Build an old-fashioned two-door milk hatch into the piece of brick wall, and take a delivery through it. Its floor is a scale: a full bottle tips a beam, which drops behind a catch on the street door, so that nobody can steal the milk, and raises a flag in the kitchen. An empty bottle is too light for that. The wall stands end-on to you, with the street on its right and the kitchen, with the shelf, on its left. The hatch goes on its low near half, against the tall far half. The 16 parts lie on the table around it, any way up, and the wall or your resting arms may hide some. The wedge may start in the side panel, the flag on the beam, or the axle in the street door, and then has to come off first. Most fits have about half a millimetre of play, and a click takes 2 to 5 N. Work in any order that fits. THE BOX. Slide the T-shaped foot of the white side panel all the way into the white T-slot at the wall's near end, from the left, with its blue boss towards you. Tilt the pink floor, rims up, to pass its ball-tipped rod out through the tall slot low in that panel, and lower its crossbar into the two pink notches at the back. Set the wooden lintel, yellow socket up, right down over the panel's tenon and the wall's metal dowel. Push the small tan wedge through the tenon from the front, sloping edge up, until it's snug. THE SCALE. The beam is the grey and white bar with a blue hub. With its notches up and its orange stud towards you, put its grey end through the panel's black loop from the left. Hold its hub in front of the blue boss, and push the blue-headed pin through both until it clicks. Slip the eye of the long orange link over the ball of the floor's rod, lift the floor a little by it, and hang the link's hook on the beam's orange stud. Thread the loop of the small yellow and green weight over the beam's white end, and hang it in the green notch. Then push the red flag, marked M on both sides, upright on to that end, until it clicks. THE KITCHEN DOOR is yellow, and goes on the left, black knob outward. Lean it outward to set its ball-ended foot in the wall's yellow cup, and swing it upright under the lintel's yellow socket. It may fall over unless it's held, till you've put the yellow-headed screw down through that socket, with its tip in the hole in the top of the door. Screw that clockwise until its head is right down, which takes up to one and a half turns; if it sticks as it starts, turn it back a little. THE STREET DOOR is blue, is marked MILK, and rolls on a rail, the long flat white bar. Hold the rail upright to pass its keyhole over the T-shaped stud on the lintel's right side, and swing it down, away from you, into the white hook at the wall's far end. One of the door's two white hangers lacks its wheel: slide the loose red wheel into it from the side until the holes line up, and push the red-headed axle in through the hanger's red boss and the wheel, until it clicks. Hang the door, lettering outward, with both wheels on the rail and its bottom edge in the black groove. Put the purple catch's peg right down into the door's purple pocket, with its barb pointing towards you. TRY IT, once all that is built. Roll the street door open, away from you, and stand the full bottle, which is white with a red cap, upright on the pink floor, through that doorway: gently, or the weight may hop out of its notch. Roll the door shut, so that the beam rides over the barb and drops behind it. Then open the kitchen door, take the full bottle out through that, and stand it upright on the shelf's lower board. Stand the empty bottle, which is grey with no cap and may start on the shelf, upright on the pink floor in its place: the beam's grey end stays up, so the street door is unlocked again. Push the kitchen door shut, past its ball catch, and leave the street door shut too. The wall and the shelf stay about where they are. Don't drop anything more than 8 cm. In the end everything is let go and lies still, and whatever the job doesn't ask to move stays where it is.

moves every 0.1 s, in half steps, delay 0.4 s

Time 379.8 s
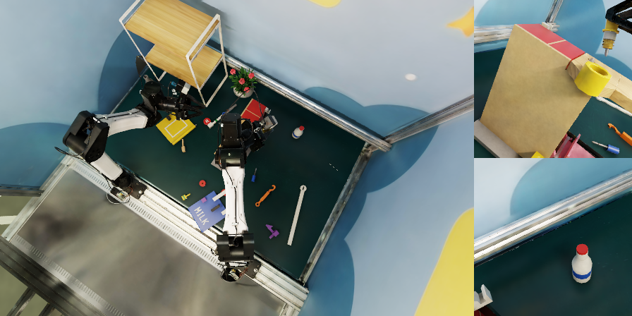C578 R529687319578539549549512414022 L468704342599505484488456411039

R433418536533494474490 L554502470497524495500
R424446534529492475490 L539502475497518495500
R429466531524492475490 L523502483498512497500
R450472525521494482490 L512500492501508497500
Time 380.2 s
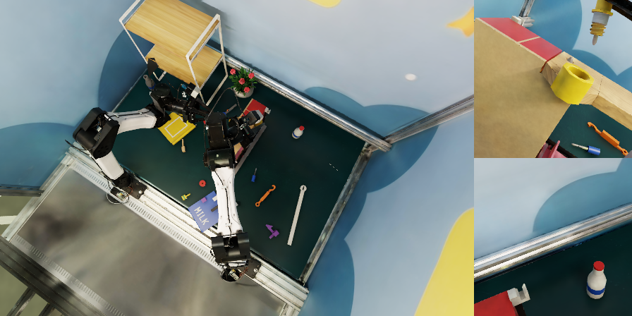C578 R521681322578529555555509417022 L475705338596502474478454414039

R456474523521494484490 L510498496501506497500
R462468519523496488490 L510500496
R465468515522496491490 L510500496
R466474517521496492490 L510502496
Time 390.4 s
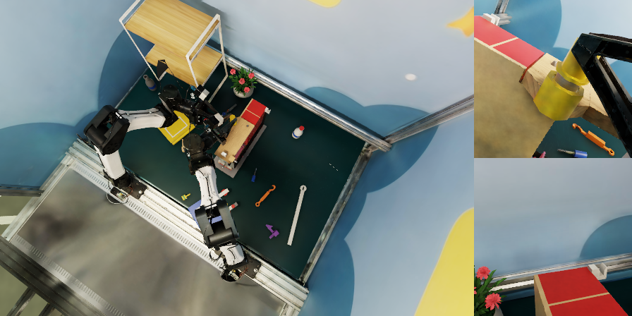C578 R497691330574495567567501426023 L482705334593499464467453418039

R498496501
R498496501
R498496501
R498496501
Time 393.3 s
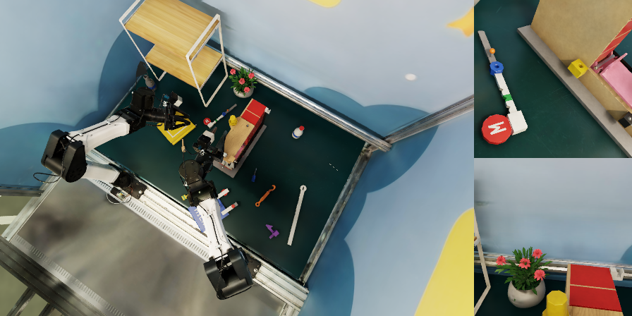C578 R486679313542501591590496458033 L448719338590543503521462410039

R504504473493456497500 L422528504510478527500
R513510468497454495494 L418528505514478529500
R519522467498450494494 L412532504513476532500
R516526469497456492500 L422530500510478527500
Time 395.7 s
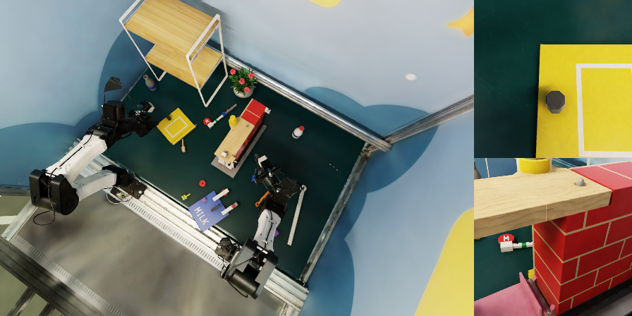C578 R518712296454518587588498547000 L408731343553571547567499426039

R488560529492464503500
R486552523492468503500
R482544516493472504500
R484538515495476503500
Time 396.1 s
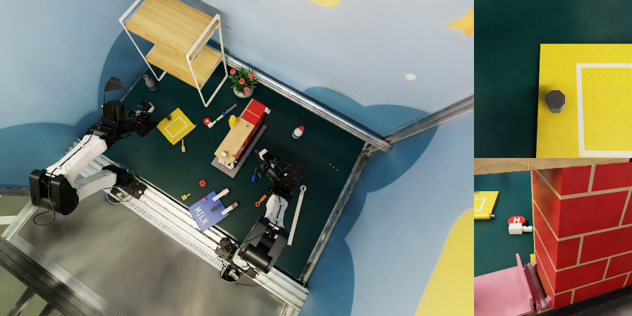C578 R520724304439522577578498562000 L408731343553571547567499426039

R483532511496480505500
R485526510496482505500
R486520509496484505500
R485516507498486504500
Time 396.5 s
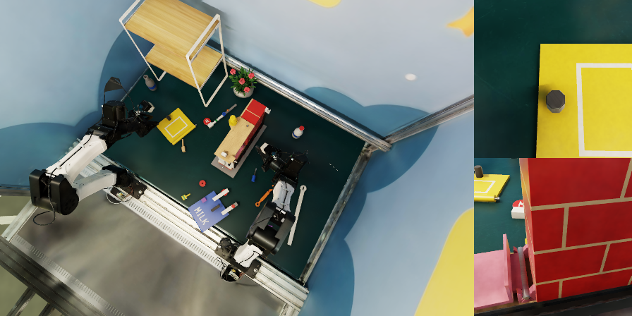C578 R521731309432524569571499570000 L408731343553571547567499426039

R484514505499486506500
R485514507499488506500
R488514510499488506500
R487510506497490507500
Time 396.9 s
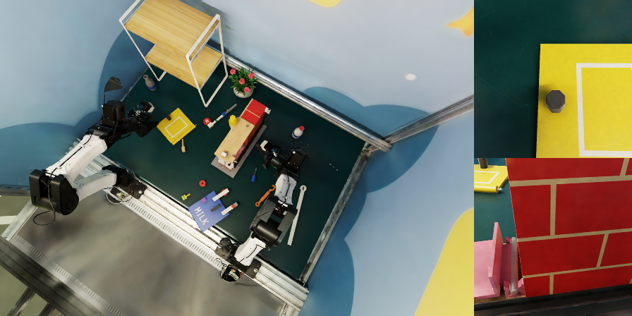C578 R522735313428526564566499575000 L408731343553571547567499426039

R486506500497490507500
R483504496498492508500
R483504496498492508500
R485504495498492508500
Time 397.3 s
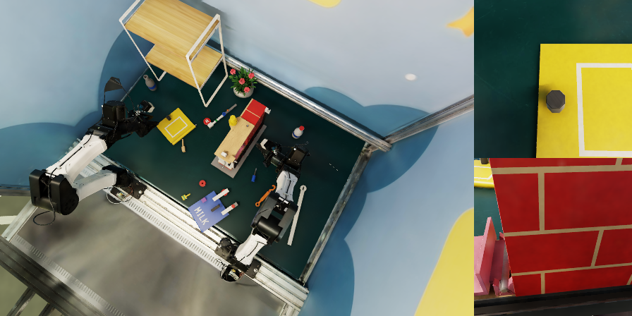C578 R522736315426526562564499576000 L408731343553571547567499426039

R485506495498492508500
R486504497499494506500
R491502496
R497498499
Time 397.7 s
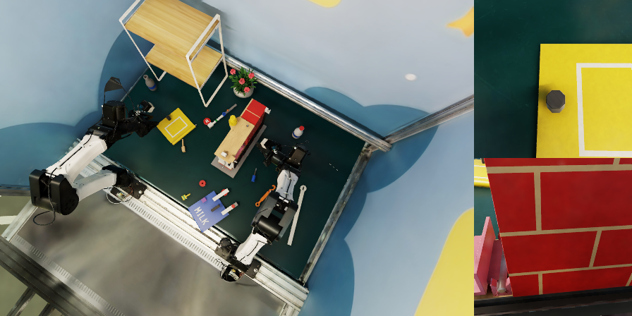C578 R522736315426526562564499577000 L408731343553571547567499426039

R500498500
hold
hold
hold
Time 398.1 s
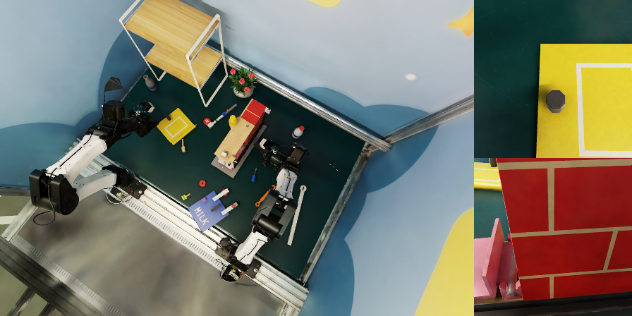C578 R520737314423525559561501579000 L408731343553571547567499426039

R494498513
R486496523501504497500
R487496525
R483500522
R485506517
R490508511496506498500
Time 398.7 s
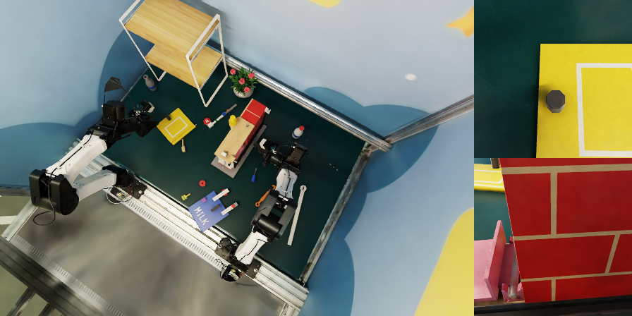C578 R520737315423524559561501579000 L408731343553571547567499426039

R490512506494504499500
R492510505494504499500
R494512506494506499500
R493512507496506498500
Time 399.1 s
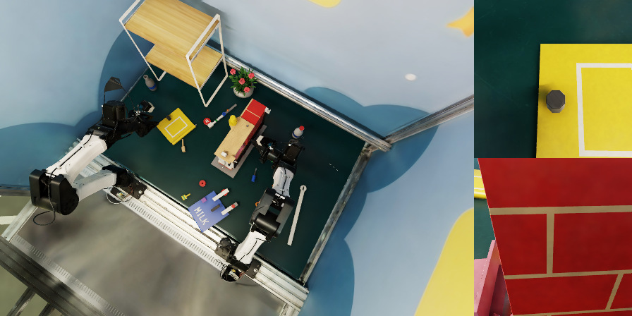C578 R517735318422523559560499580000 L408731343553571547567499426039

R493514507496506498500
R488514508495506496500
R484514508495504496500
R482514509495504496500
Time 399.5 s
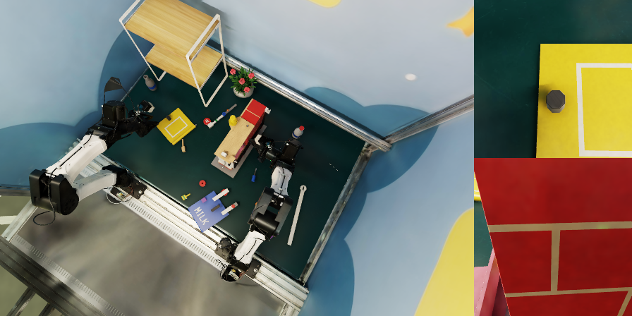C578 R515735319422522558560500580000 L408731343553571547567499426039

R482514509497504495500
R482514509497502495500
R482514509497502495500
R481512507497502495500
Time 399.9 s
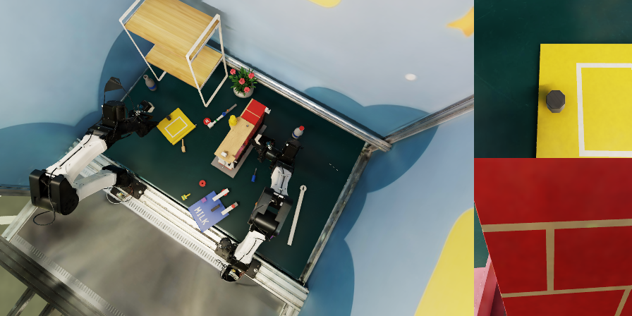C578 R515735319422522559560501580000 L408731343553571547567499426039

R481512507497502495500
R481512507
R481512507
R481512507
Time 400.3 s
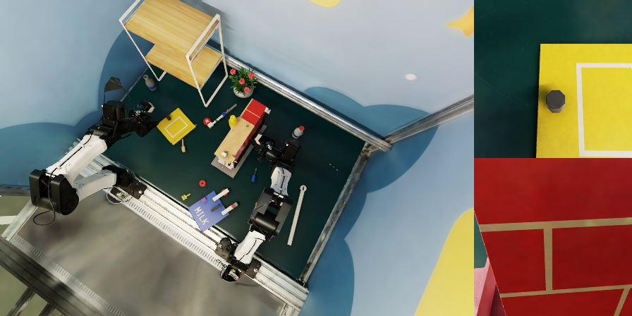C578 R515735319422522559561501579000 L408731343553571547567499426039

R496512490498500497500
R511510476497498499500
R528508470
R548502467499502498500
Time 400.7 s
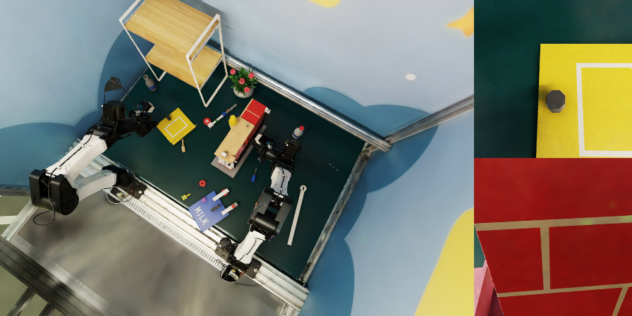C578 R515735319423522559561501579000 L408731343553571547567499426039

R540502455501504494500
R530510439501508490500
R496516422497508488500
R474510417496508483500
R485488446503506482500
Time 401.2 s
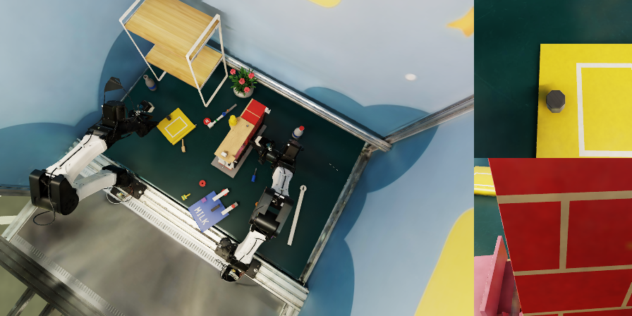C578 R517737316422525558560501580000 L408731343553571547567499426039

R490486454506506480500
R487494454503506479500
R482502450501508483500
R483500454500506486500
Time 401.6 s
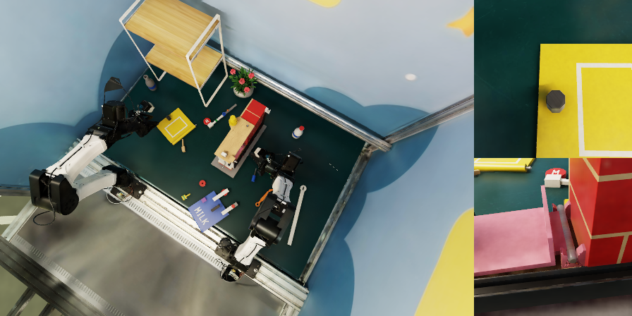C578 R515743305424529558562506578000 L408731343553571547567499426039

R487494465503506486500
R491492470502506489500
R493492474501506490500
R496492479502506492500
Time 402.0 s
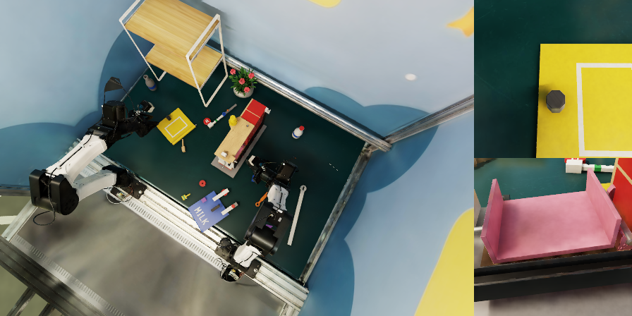C578 R511744295427535559564504577000 L408731343553571547567499426039

R498492482500506493500
R495490489501504494500
R493488497
R490486499
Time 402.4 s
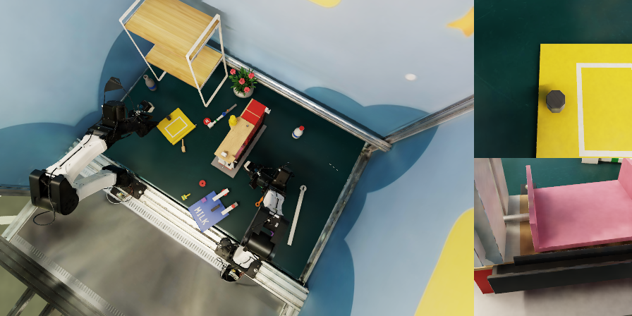C578 R507745290429538559564502577000 L408731343553571547567499426039

R490486499501504497500
R494486499
R503484501
R506486498
